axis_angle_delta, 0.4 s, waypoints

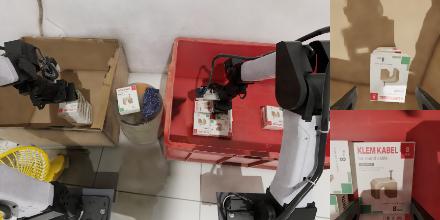R 397 -195 41, 3 24 -97, 100 -6 1, 65. L 342 373 178, 25 4 -97, 19 -98 1, 83. Camera 46 6 730, 43 1 -90, 3 -100 0

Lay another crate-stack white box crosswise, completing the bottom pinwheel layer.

right position: -0.3 0.0 -0.1; rotation: 0.31 0.85 -0.42 0.1; gripper: 5.4
left position: 0.0 0.0 0.0; gripper: 8.4
